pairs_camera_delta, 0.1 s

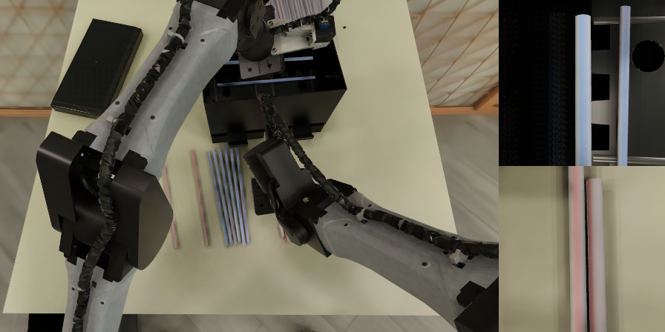R 47 31 665, -11 -15 98, 99 -14 9, 12. L 41 -187 609, 34 -2 94, 12 99 -2, 6. Camera 641, 4 -37 -93

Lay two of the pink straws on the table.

R: position x=+10 y=+19 z=-13 rotation rx=-1.6 ry=+1.3 rz=+0.1 grip=-3 | L: position x=+1 y=+8 z=+36 rotation rx=-3.0 ry=-2.4 rz=+0.2 grip=-2
